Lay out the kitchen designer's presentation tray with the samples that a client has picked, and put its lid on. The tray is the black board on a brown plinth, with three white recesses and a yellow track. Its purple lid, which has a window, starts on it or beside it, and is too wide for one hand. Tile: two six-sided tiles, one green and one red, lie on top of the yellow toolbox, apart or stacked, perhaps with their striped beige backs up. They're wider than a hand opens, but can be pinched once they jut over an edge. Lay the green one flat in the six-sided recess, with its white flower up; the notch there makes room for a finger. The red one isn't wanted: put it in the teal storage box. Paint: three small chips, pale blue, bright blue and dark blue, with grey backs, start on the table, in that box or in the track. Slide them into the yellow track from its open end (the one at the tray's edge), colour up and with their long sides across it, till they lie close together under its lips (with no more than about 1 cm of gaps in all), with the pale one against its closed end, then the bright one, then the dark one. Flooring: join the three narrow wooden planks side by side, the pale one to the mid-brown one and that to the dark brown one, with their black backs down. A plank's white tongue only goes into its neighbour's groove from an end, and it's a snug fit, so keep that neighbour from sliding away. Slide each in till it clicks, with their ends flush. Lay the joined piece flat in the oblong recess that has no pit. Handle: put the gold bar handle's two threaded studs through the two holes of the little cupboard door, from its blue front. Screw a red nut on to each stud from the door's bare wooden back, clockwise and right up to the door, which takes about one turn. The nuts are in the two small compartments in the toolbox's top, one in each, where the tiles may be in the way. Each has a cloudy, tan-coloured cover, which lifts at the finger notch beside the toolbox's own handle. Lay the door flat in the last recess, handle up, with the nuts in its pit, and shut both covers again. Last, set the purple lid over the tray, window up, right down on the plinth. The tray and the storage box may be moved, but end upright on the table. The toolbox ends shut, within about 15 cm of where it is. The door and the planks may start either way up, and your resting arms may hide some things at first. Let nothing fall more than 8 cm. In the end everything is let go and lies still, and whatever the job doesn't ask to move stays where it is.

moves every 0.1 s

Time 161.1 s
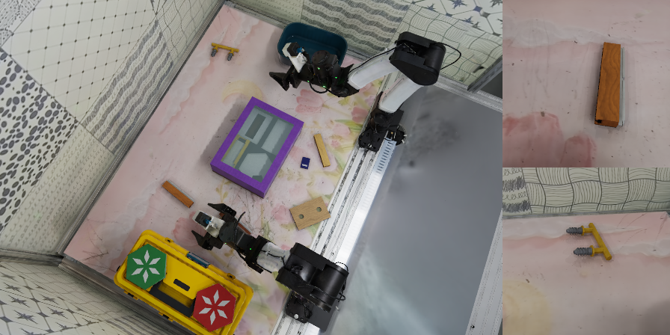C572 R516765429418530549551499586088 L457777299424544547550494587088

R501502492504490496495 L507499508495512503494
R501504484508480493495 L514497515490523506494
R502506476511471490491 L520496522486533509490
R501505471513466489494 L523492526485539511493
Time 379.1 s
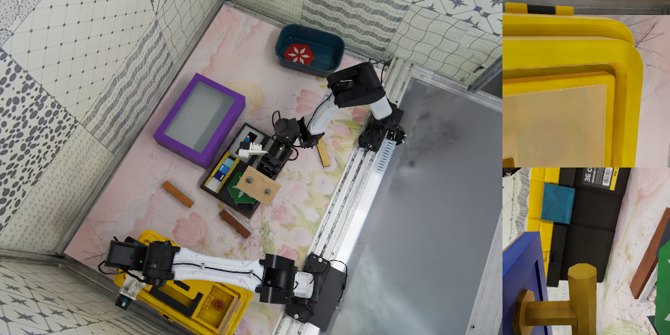C572 R500768322447511416488597520010 L423747264458591502419462544087

hold
L498500501500500501500
L496500503
L494499504500500503500
L492499505500500503500
L493498505500500503500
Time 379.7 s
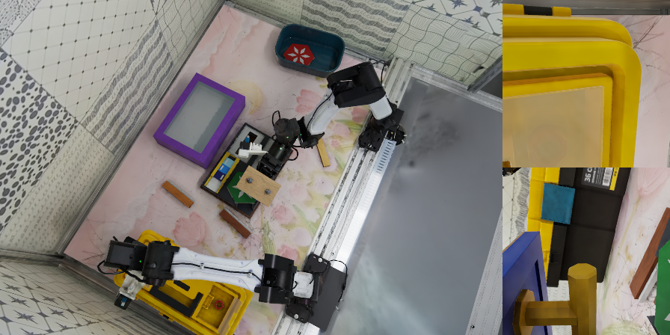C572 R500768322447511416488597520010 L422747264458591502419462544087

L494498503
L495494502
L495489502
L495486503
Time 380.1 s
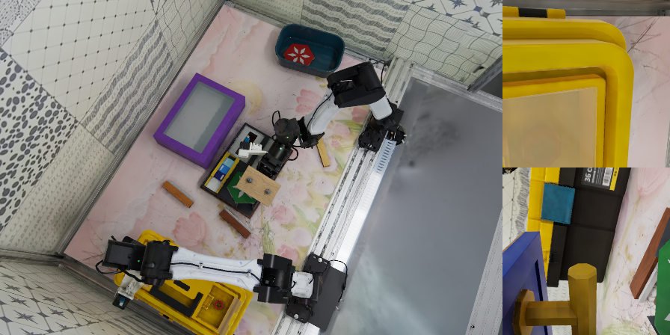C572 R500768322447511416488597520010 L422746264458591502419462544087

L494483503
L500479502
L507475501
L514476499498503501500
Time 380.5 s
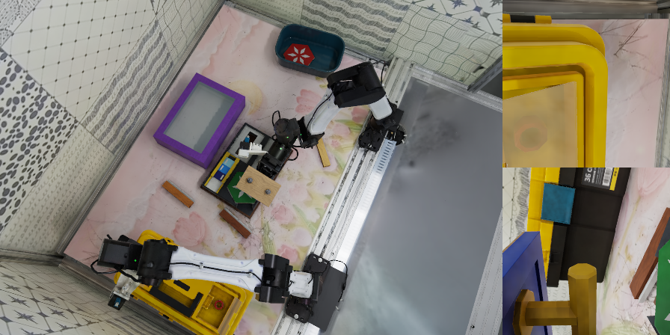C572 R500768322447511416488597520010 L421740264457590502420460544087

L519477497497508500500
L521482495493519500492
L522483494491530500492
L521485493489537501489
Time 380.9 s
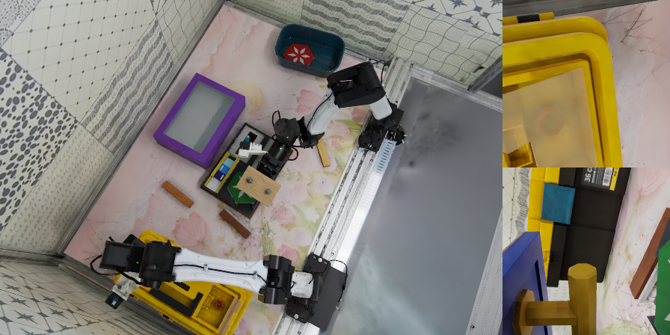C572 R500768322447511416488597520010 L425737263459591504428465560079

L521490491488541500493
L521494493487543500490
L522497495487544499494
L523497495487545499491
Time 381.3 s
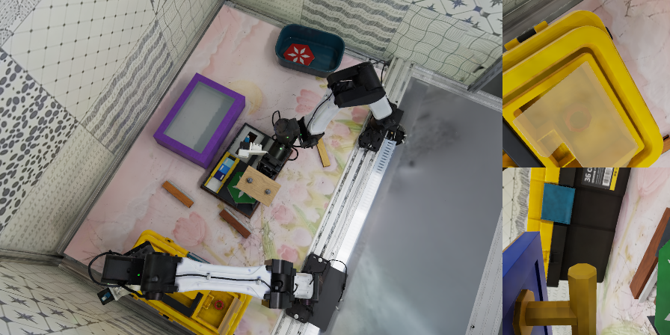C572 R500768322447511416488597520010 L429737259464593508457475587067

L523496495487545499493
L522494495487545500490
L522493495487545500493
L521492495487546501490
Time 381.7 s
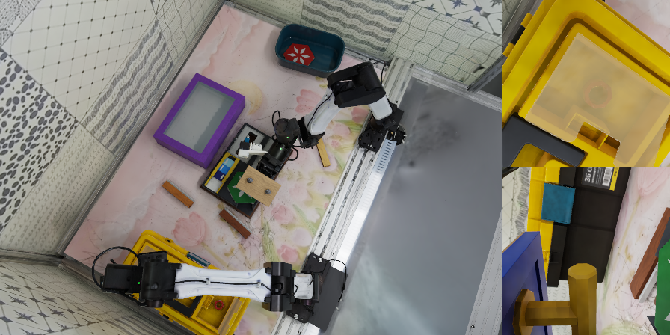C572 R500768322447511416488597520010 L433738257472595511497488599054

L520491494488545501493
L517496495488542499491
L515499495489539498494
L510511499490529494500
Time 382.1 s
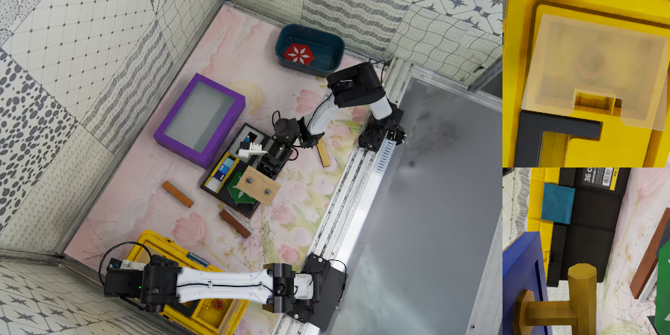C572 R500768322447511416488597520010 L437737255477597510535499593044

L505525500490520490500
L497530504492511489500
L492527507494506491500
L485512513498504498500
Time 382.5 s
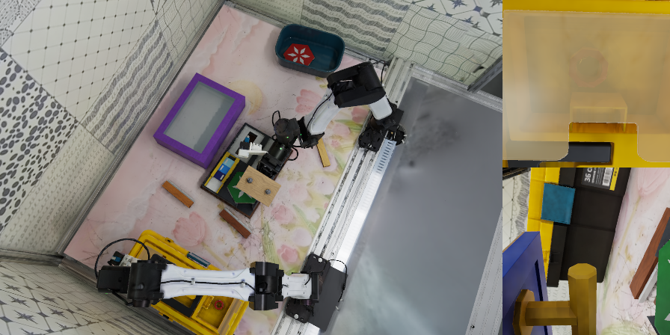C572 R500768322447511416488597520010 L435746255488599506546500589044

L481499516501502503500
L478489517503501507500
L474487519505501509500
L469492522506500511500
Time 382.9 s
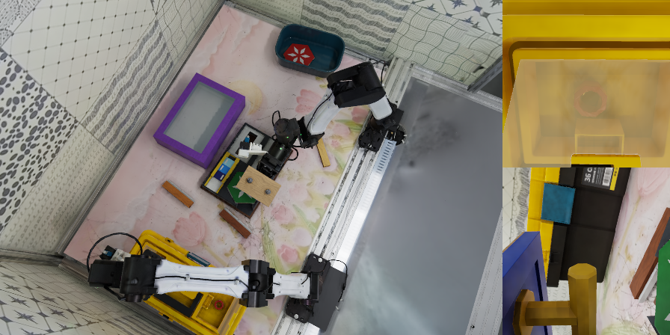C572 R500768322447511416488597520010 L430743257484598506548502588044

L468498524508500511500
L470501524508500510500
L469498524509500512500
L476496520507500510500
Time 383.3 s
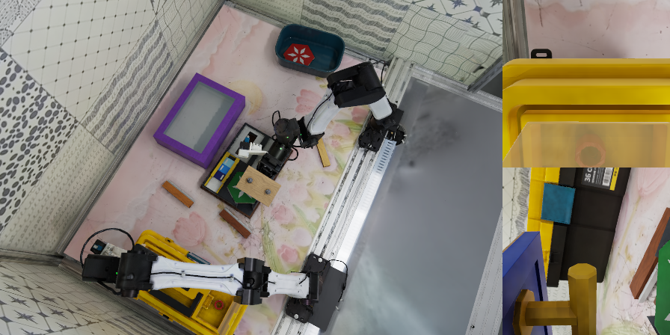C572 R500768322447511416488597520010 L421743262473596512548503588044

L484497515505500507500
L491499511504499503500
L494500509503499502500
L495500509503499501500
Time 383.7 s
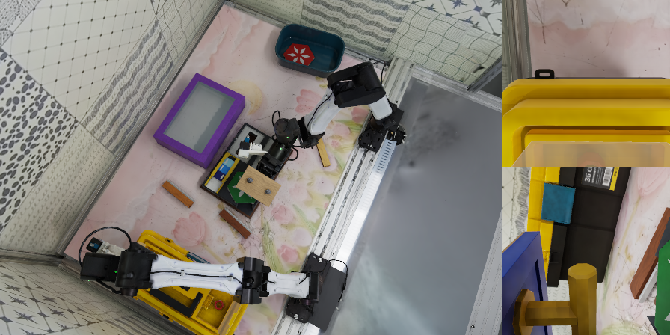C572 R500768322447511416488597520010 L418743263470594513548503588044

L496500509503500501500
L497500508
L498500505
L499499503
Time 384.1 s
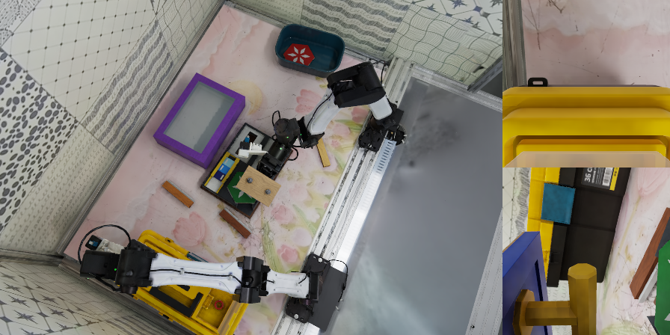C572 R500768322447511416488597520010 L418743265469594515548501588044

hold
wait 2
L513498492498500497500
L526497484496500494500
L531495482496493493500
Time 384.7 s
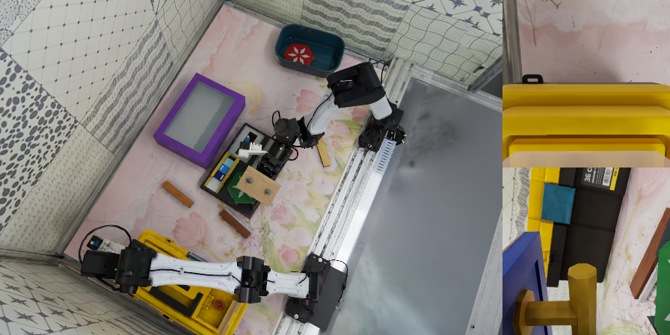C572 R500768322447511416488597520010 L420745265473595515548500588044

L533489482496488494500
L527481482496480497493
L523480483497475498493
L521483484497472498493
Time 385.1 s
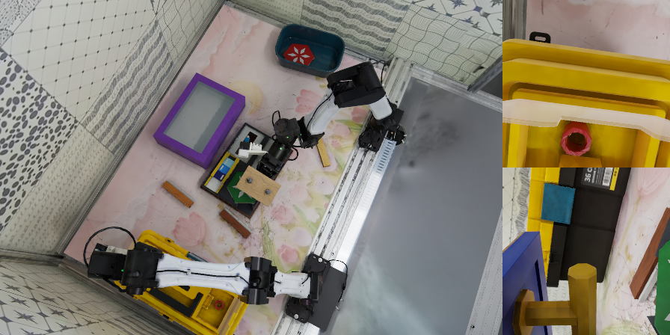C572 R500768322447511416488597520010 L425742262474596510532499595037

L521487484497470497500
L518490487497478497500
L516490490497486498500
L514491491497492499500
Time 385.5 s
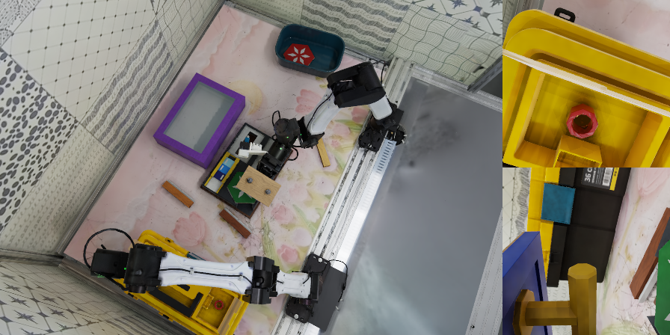C572 R500768322447511416488597520010 L427741261475597505513498599035

L512490491497495500500
L512490492497497500500
L512490493497498500500
L510491494
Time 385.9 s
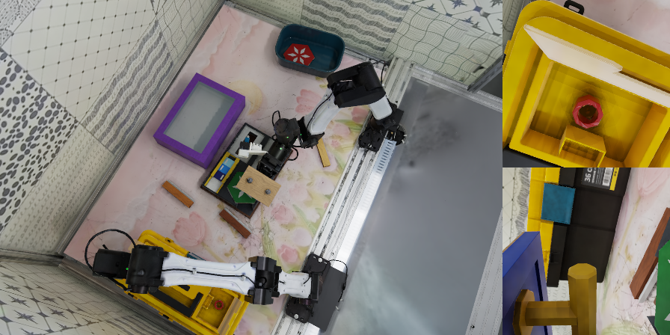C572 R500768322447511416488597520010 L429740260475597503510500599035

L506494496
L503500498
L501503499
L499503500
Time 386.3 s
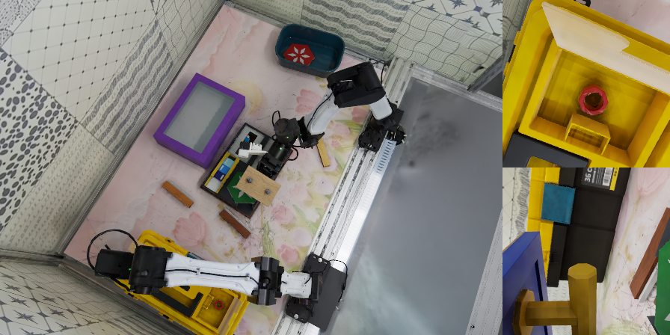C572 R500768322447511416488597520010 L430738259475597501510501600035

L499502500
hold
hold
L499501500
hold
L499501500
L499501500
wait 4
L499501501
hold
hold
L493507502499512501500
L488513504499524502500
L484519505498533503500
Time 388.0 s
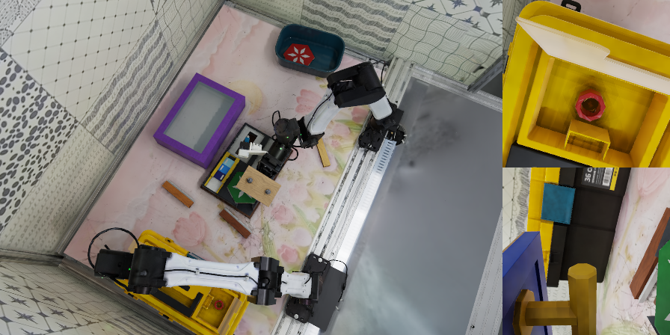C572 R500768322447511416488597520010 L429740260474597503522503598035

L482523506498538503500
L483525505499532502500
L485527505499525500500
L489526504500516497500
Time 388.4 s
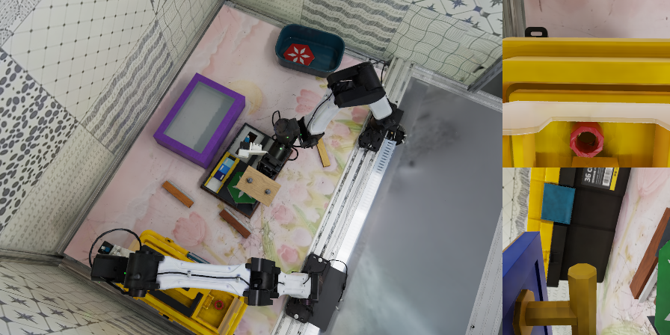C572 R500768322447511416488597520010 L425747261476597509549504587035

L492525503500509496500
L494523502501505495500
L495518501501503496500
L497512501501501498500
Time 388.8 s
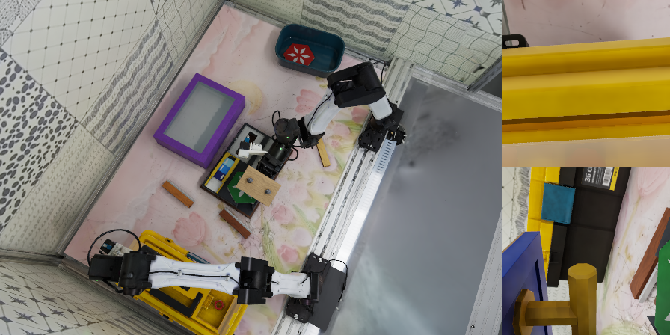C572 R500768322447511416488597520010 L424753262481598509554503584035

L497506500
L498503500
L499502500
L500503500
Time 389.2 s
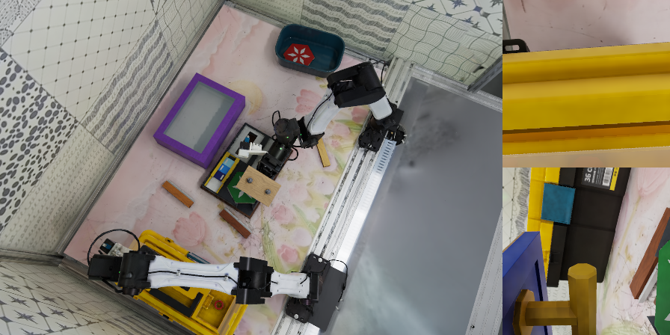C572 R500768322447511416488597520010 L423754262480598509554503584035

L500503500
L500503500
L500502500
L500502500
L501502500
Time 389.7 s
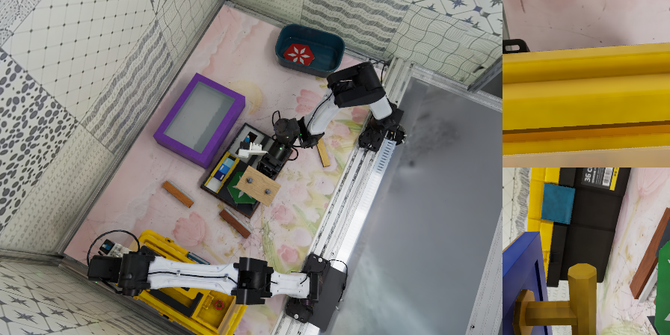C572 R500768322447511416488597520010 L423754262480598510554502584035

L500502500
L500502500
L500502500
hold
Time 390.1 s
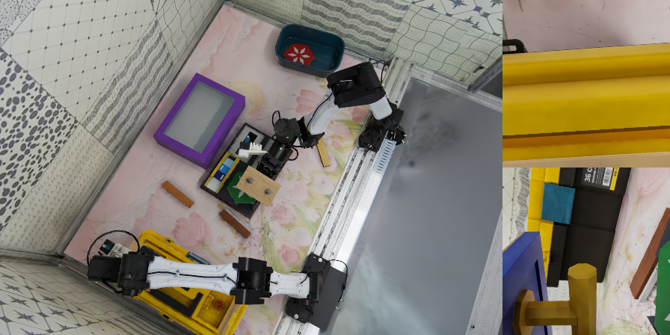C572 R500768322447511416488597520010 L423755262481598510554502584035

hold
hold
L501499500500500500495
L501499500500500500495
L501499500500500500490
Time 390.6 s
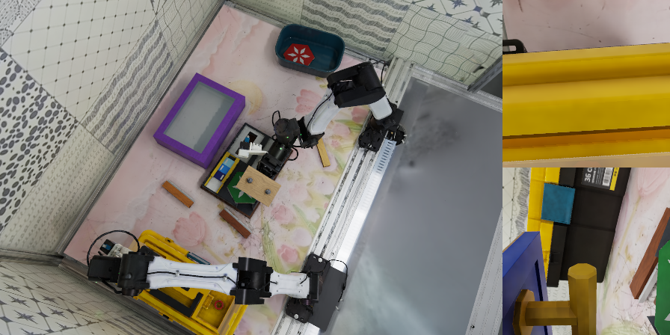C572 R500768322447511416488597520010 L423755262481598510554502584030

L501499500500500500490
L501499500500500500490
L501499500500500500490
L501499500500500500495
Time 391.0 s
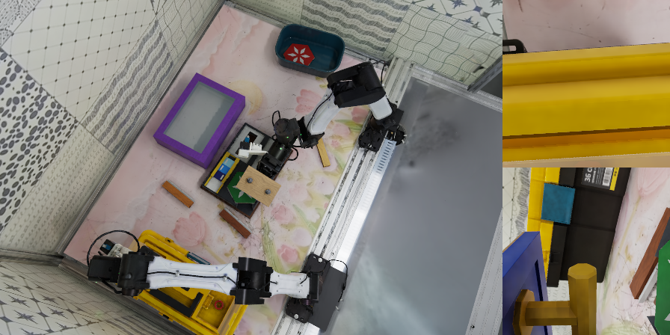C572 R500768322447511416488597520010 L423755262481598510554502584022

L501499500500500500495
L502489499501500502495
L503478499501500505505
L509469496501500506500
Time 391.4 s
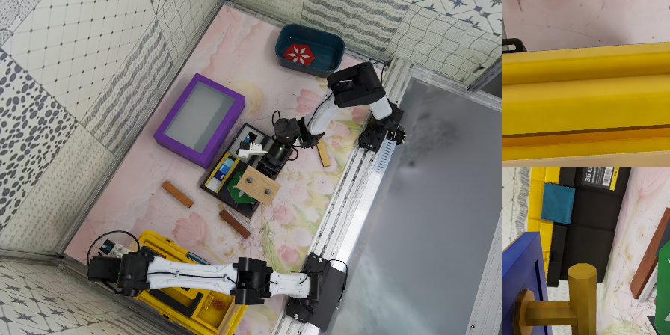C572 R500768322447511416488597520010 L423754261481598511554501584022

L515459493501500508500
L528460490501494507500
L539467488501487506500
L549478488501480503500
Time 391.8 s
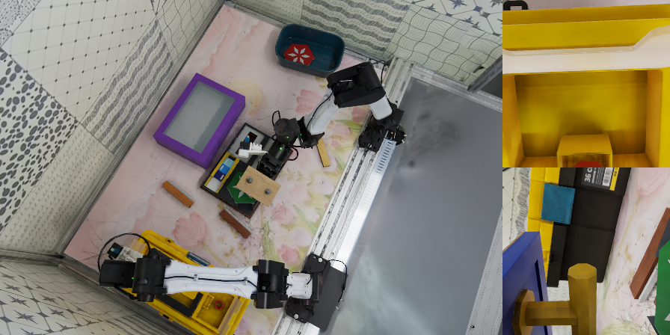C572 R500768322447511416488597520010 L434746259478597511549502587022

L545484488501475504500
L539486489501472506500
L537488490501471506500
L531491491500472505500
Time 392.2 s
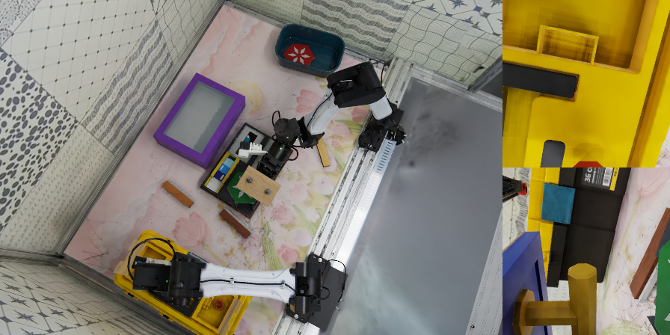C572 R500768322447511416488597520010 L449745257477597507530500595022

L526494491500475504500
L512502495499482502500
L501509497498488499500
L494510499498493499500
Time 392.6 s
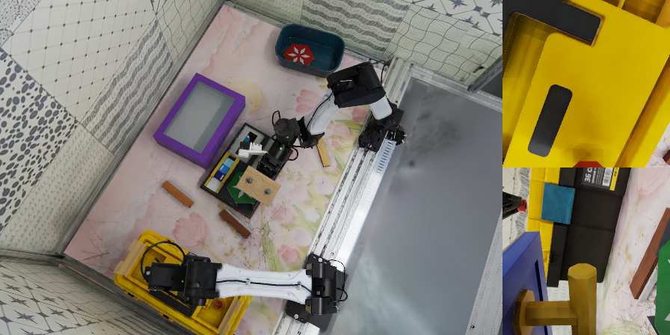C572 R500768322447511416488597520010 L456746255478597503511499599022

L492511499498496498500
L493508499498498499500
L494504499
L495500499498498502514
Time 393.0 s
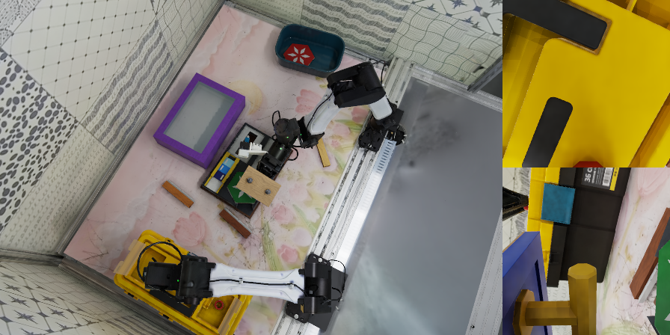C572 R500768322447511416488597520010 L455749255480598503510499600024

L496499499498498502514
L496499499498498502510
L496499499498499502500
L497499500
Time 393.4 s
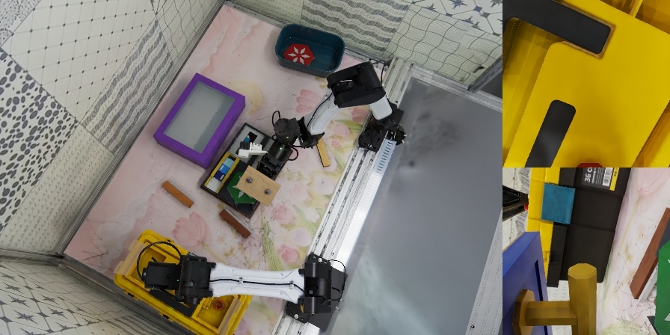C572 R500768322447511416488597520010 L455748255479598502509500600035

L498500500
L500493499499500503500
L503486499500500505500
L506480499500500502500
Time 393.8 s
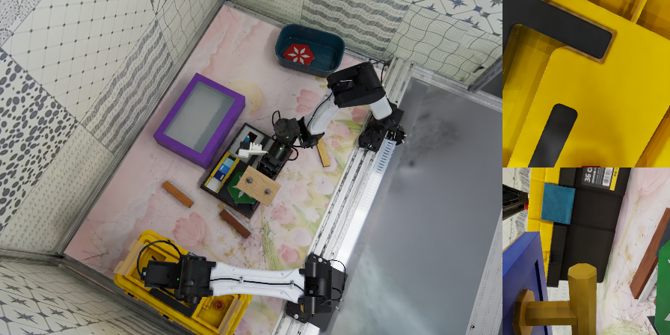C572 R500768322447511416488597520010 L455748254478598501508501600035

L508476499500500500500
L509474499500500493500
L511476500500500487500
L511487500500500487500
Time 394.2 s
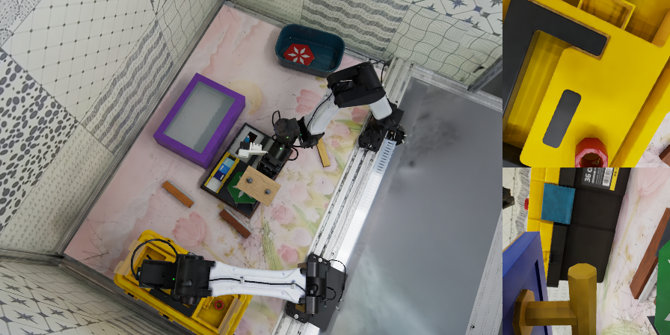C572 R500768322447511416488597520010 L454740254480598500508501600035

L514498500500500489500
L516501500501500492500
L511498500501500496500
L506497501
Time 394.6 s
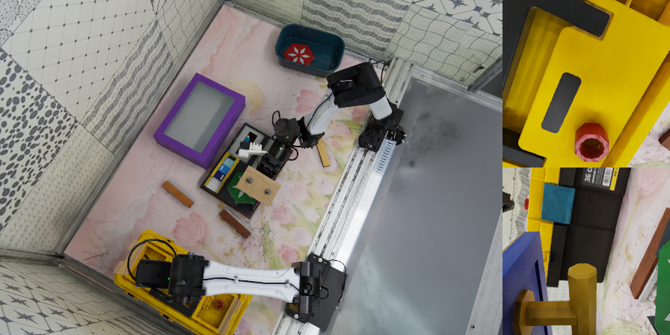C572 R500768322447511416488597520010 L456740254487599500508501600035

L505497501
L503497501
L502497501
L500496500
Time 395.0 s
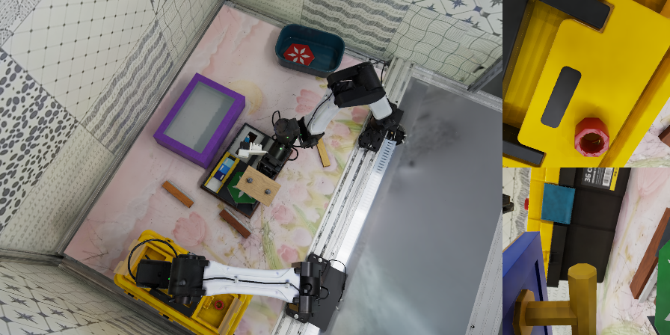C572 R500768322447511416488597520010 L457740254488599500508501600035

L499497500
L499498501
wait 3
L501508500500503497500
L502516500499505494500
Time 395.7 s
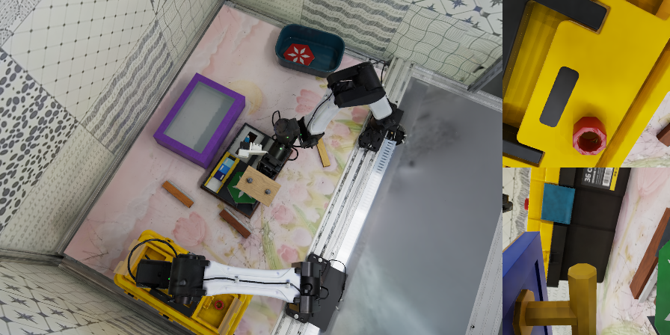C572 R500768322447511416488597520010 L457740254488599500508501600035

L501521500499505492500
L500526501498504490500
L499528501498503489500
L499526500499502490500
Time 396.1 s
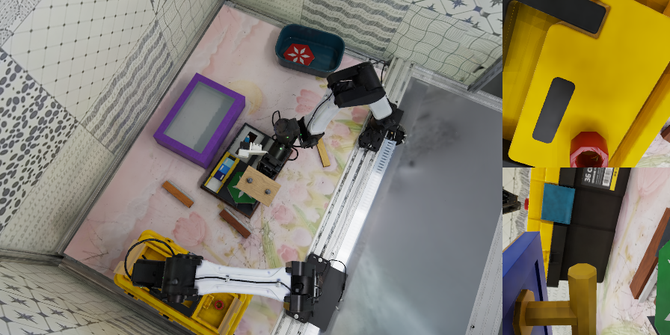C572 R500768322447511416488597520010 L456744255493600500511501599035

L500519499499502493500
L501514500499502495500
L502510500499502496500
L502510500499502497500
L502510499499501497500
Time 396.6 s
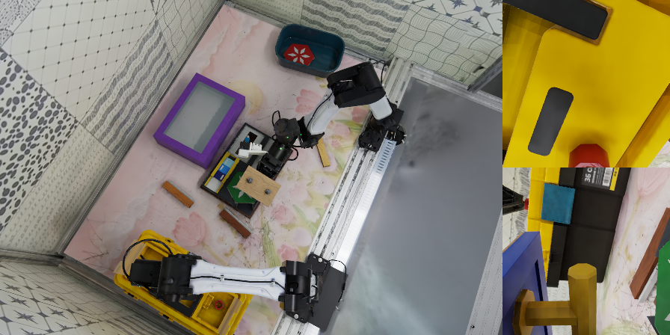C572 R500768322447511416488597520010 L456746255497600500511501599035

L502510499499501497500
L501508499
L499505499
L499503500
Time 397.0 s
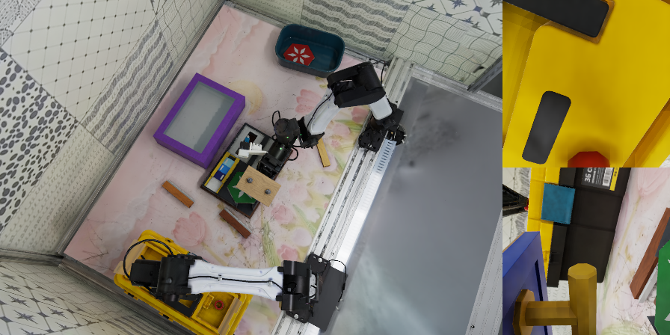C572 R500768322447511416488597520010 L457748255499600500512501599035

hold
hold
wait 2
L500500500500500500495
L500500500500500500495
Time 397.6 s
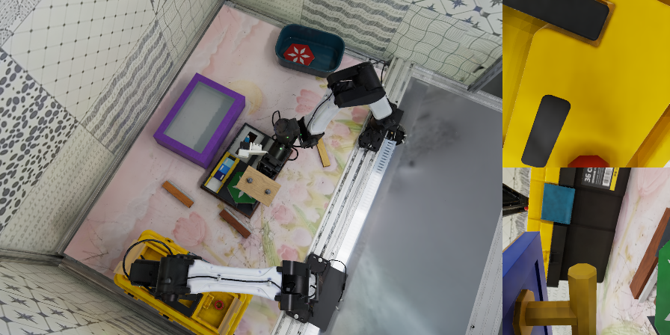C572 R500768322447511416488597520010 L456749255499600500512501599032

L500500500500500500490
L500500500500500500490
L500500500500500500490
L500500500500500500490
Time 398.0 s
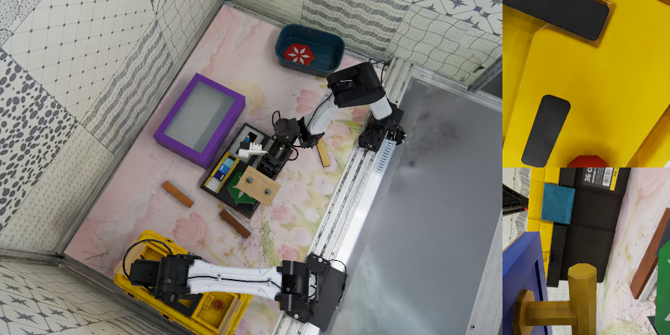C572 R500768322447511416488597520010 L456749255499600500512501599022

L500500500500500500490
L500500500500500500495
L500500500500500500495
L503489500501500504495
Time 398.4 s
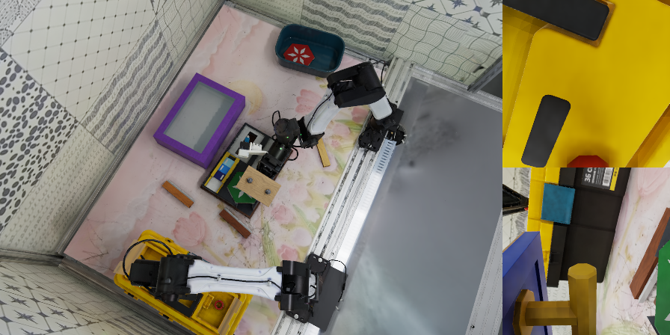C572 R500768322447511416488597520010 L456749255499600500512501599022

L505479499501500508505
L512474509503496509500
L519471520505491510500
L528479539509482506500
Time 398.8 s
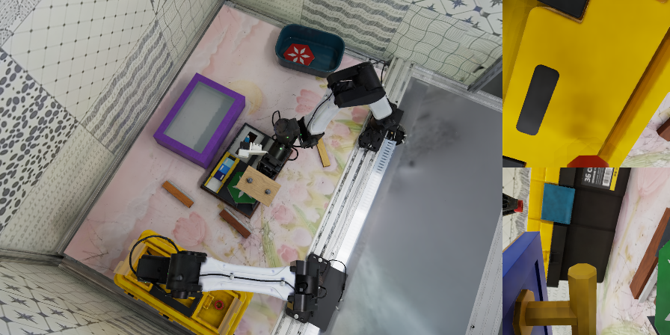C572 R500768322447511416488597520010 L459744256493600500510500599022

L533489553512475502500
L536496561515469498500
L535497562516465497500
L534496562516462498500
